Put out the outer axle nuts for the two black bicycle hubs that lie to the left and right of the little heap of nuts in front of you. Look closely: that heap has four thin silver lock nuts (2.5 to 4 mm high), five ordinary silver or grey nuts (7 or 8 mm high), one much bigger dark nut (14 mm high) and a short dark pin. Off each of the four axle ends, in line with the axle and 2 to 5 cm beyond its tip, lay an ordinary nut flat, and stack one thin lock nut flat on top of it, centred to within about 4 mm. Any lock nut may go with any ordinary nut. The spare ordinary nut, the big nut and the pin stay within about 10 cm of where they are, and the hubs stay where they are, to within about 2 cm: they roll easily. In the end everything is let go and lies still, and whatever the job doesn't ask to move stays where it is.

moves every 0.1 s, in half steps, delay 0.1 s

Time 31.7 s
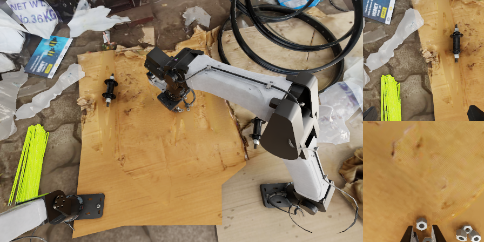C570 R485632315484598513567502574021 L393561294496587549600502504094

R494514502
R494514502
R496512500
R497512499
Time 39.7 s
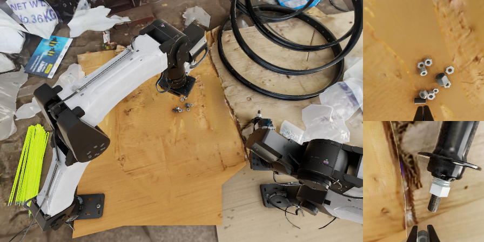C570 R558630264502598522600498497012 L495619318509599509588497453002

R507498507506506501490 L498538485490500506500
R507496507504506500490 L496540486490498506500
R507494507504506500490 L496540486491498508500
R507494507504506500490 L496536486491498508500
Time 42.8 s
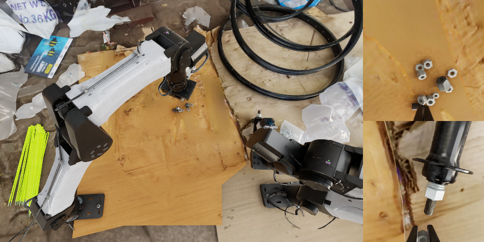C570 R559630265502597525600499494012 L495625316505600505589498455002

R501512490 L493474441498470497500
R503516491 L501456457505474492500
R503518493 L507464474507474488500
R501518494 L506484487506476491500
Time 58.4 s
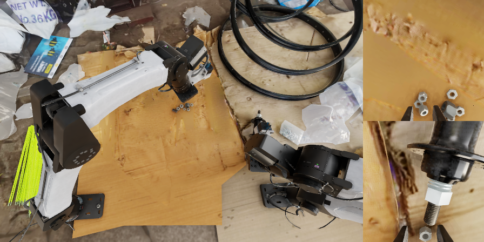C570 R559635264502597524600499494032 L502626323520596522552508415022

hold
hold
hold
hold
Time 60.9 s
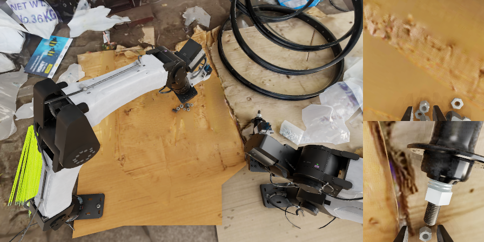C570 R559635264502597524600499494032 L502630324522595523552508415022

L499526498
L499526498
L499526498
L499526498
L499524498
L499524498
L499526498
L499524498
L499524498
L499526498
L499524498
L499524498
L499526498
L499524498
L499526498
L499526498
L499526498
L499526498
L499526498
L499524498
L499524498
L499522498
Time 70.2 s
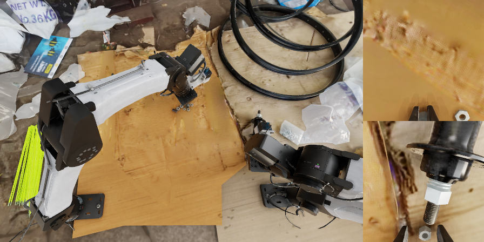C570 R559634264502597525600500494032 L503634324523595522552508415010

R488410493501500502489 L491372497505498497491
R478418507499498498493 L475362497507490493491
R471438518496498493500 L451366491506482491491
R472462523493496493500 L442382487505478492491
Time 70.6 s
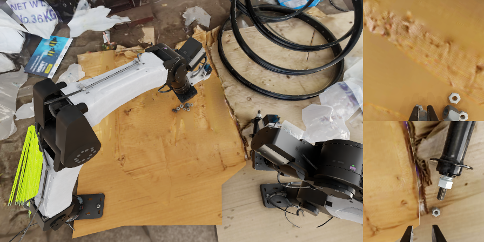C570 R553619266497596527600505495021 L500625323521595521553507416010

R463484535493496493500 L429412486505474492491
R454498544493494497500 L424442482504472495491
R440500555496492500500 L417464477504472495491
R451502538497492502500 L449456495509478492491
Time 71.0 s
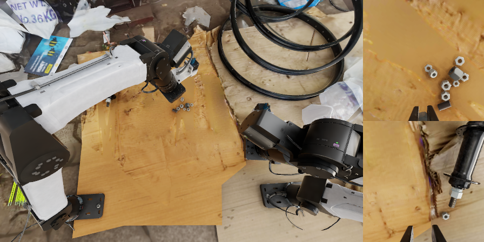C570 R547617273502597524600499495021 L486622317516597519563505423010

R444500543497492507500 L453448501512478490491
R440500548497490507500 L452444502515476486491
R428502562497490507500 L434450490511472488491
R444504546497492507500 L452448500512478490491
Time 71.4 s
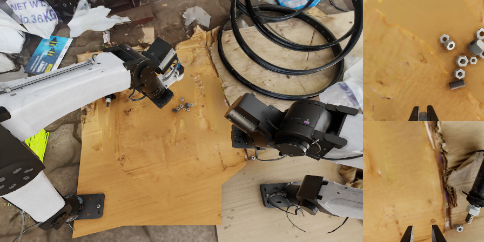C570 R539617281501598522600500498021 L476624314514597519571503430010

R444504543497492507500 L454448503514476489491
R442504547497492507500 L450454499515476490491
R429504560496492505500 L429460486511470491491
R447508543496492505500 L450454499512476492491
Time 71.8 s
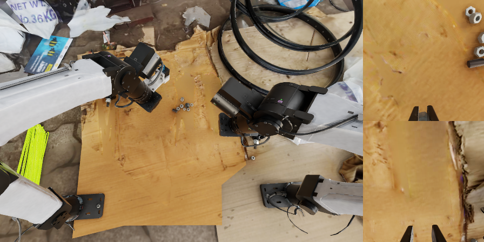C570 R531618289498598521600502500021 L466624310512597520579503439010

R448506541496492505500 L452450502513476491491
R447506543496492505500 L448452500515474490491
R432504558496492505500 L428458487512470492491
R452510540495492503500 L446454497512476492491
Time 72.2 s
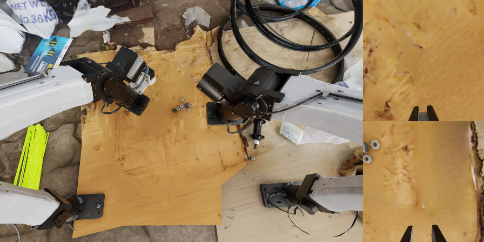C570 R522617297495598521600504502021 L456624307510597522586502449010

R454510536494492502500 L449454502515478493491
R451510538491492501500 L445458500515478493491
R436508555492492503500 L427464490512474492491
R454514536491492501500 L447460498513480494491
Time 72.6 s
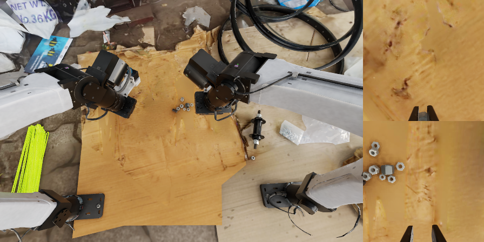C570 R513617306493598521600506505021 L446623305509597523591501460010

R461516532492492498500 L447458503513480494491
R455514534490492499500 L444462505513482494491
R441514549491492501500 L425466501510478494491
R459518533493494500500 L444466502511484495491
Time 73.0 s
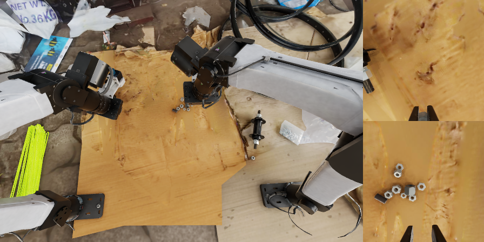C570 R504617314491598520599508507021 L435623304506597525596501471010

R470526524491494497500 L461476506513490494491
R473528517491496497500 L471488507511494495491
R464528525492496498500 L471494507511494495491
R471532521492496498500 L473490513511494495491
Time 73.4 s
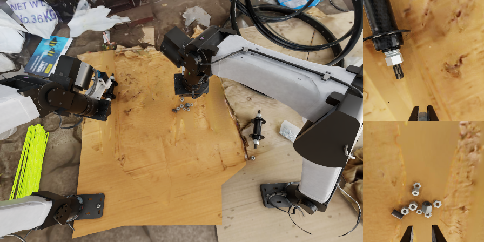C570 R498618319490598519599508508021 L427625302504597525598501478010

R483538511491496497500 L486488516514498496491
R492540503491496497500 L496486517514502496491
R496540498493496497500 L501486516514504496491
R494538499494498499500 L502486515513504494491
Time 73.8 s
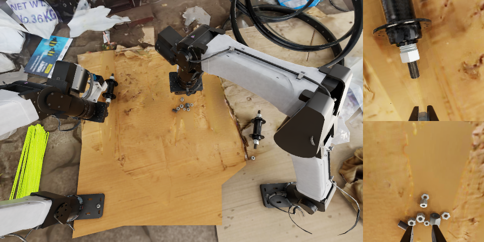C570 R496621321491598518599507509021 L425628302504596526598501480010

R493538500 L502488515511502495491
R493540500 L502486515511502495491
R494546499494498499500 L502486515509502496491
R496548498493498497500 L504488514509502496491
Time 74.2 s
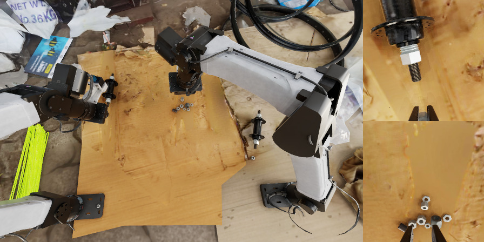C570 R496621322491598518599508509021 L424630303505596527598501480010

R497544495493498497500 L503486512508502497491
R498540497494498499500 L505486511508502497491
R498534497494498499500 L505482511508502497491
R497532495494498499500 L505482511508502497491
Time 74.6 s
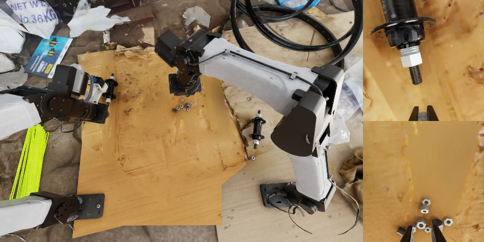C570 R496623322491598518599507509021 L424630303505596528598501480010

R498528497 L504482509508502497491
R498528497 L504482509506502498491
R496528498 L504480509506502498491
R498528497 L504480509506502498491
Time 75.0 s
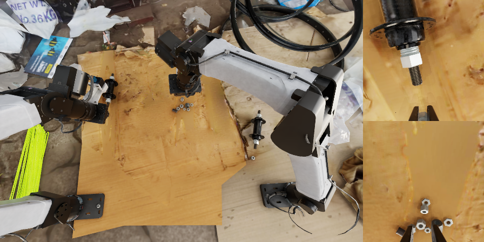C570 R496623322491598518599507509021 L424631303505596528598501479010

R497528495 L504480509506502498491
R498528497 L504480509506502498491
R498528497 L504480509506502498491
R498528497 L504480509506502498491
R497528495494498499500 L504480509506502498491
R498528497 L504480509506502498491
R498526497 L504480509505502497491
R498524497 L504482509505500497491
R498522497 L503484508
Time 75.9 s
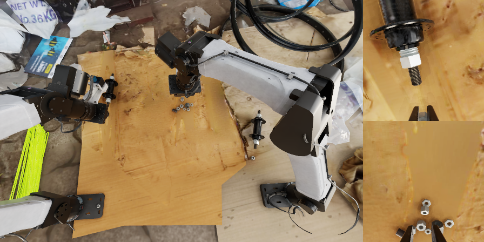C570 R496624322491598517599507509021 L425630303506596529598501479010

R498520497 L502486506
R498520497 L502486506
R498520497 L502486506
R498520497 L502486506
R499518498 L502486506
R499514498 L502486506
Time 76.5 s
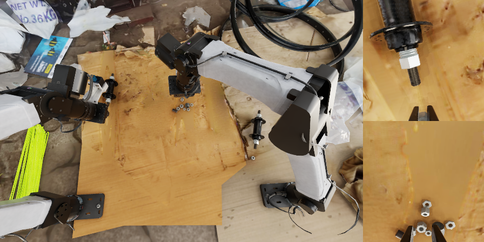C570 R495626322491598516599507509021 L425629304506595530598500478010

R502506499 L502490506
R502502499 L499496503
hold
hold
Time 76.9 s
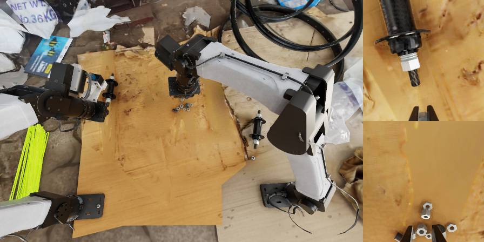C570 R495627321491598516599507510021 L425628304507595531598500478010

hold
hold
hold
hold
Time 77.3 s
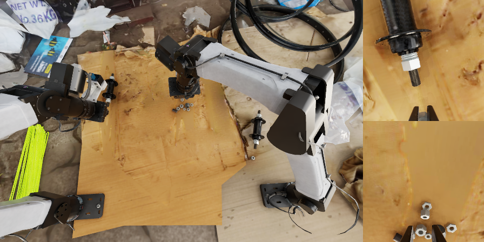C570 R496627321492598515599507509021 L425628304507595531598500479010

hold
R502498503500504500500 L501506502
R505500508500508500500 L504512502
R504504507500506500500 L504518502
R503508505 L504524502
R499514503 L503530501
R498518501 L502536496
R498522501 L500538493
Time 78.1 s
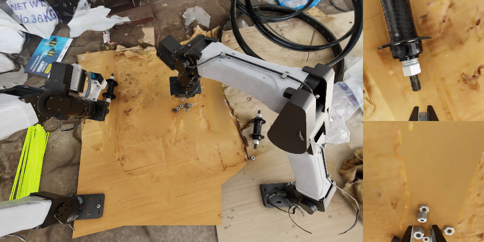C570 R496628322492598515599507509021 L425629306507594533598500479010

R497524499 L501536490
R496526500 L500534493
R496526500 L500532493
R496524500 L502532492
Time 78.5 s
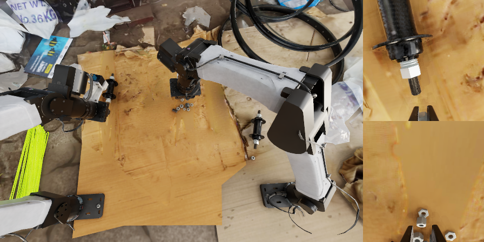C570 R496631322492598516599507509021 L425630306507594533598500479010

R497522499 L501530490
R497520499 L501530490
R497518499 L501528490
R497516499 L501528490
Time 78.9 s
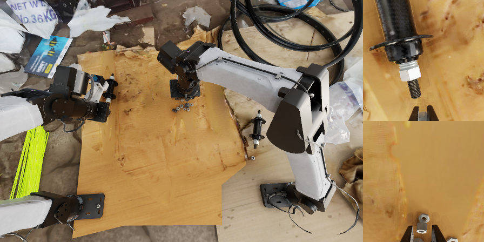C570 R496632322491598516599507509021 L425631306507594533598500479010

R499514498 L500526488
R499512498 L500526488
R499510498 L500526488
R499510498 L500526488
R499510498 L500526488
R499510498 L500526488
R499510498 L500526488
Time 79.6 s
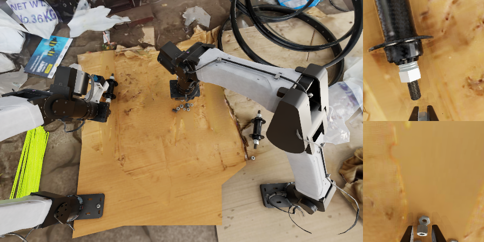C570 R496633322491598516599507508021 L425631306507594533598500479010

R499508498 L500526488
L500522488
L501510494
hold
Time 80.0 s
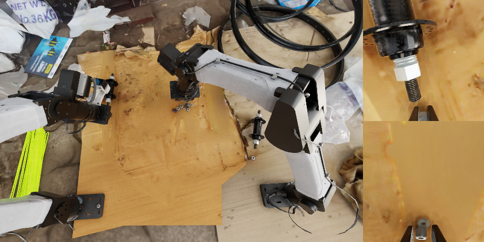C570 R496634322492599515599507508021 L425634305507595531598500479010

hold
R497500499501502502479 L502504499
R498500501501502502479 L502506499
R500500500500502500490 L502510499
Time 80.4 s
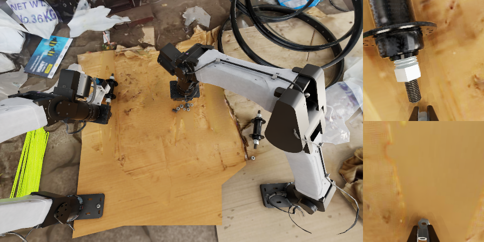C570 R496634322492598515600507507011 L425634305507595531598500479010

R500500500500500500489 L501512497
R500500500500500500489 L501512497
L501512494
L500512493
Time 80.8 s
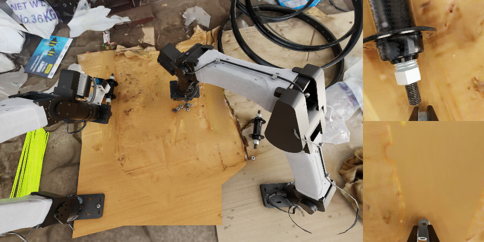C570 R496634322492598515600507506011 L425634305507594532598500479010

L500512493
L500512493
L500512493
L500512493
L500512493
L500512493
L500512493
R498470501502500503490 L500506493
R497440502505500504490 L498502494
R497430502506500506490 L497500492
R499402503507500507490 L498500494497500502514
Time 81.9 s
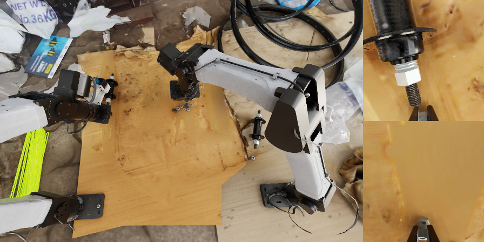C570 R496632323492598515600507506011 L425634306507594532598500479010

R506384501506500506490 L500500493497502502505
R507382500506500506490 L498500494
R526378495503502505490 L496500493497500502514
R552388488498504501490 L496500493497500502518
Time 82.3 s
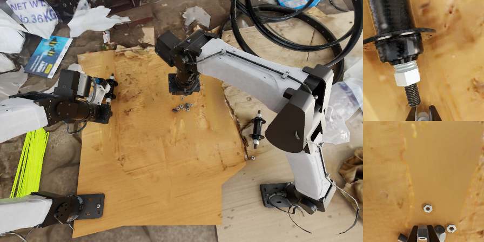C570 R495622324490598517599509507011 L426634306508594532598499479022

R559404488 L496500493497500502510
R575426490497504499490 L495500492
R582448488498504501490 L495500492
R594468483496502500490 L497500492
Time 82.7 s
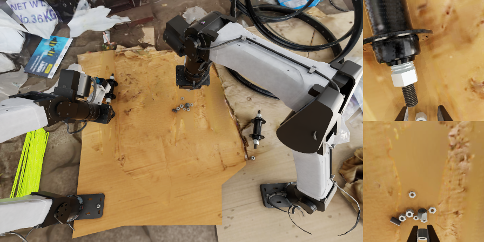C570 R506616322494599513600505502011 L426634306508594532598499479032

R563472491 L497500492
R555472500502498506490 L497484492499502503500
R557474499503498505490 L496468491
R576478492499498503490 L496450491502500503500
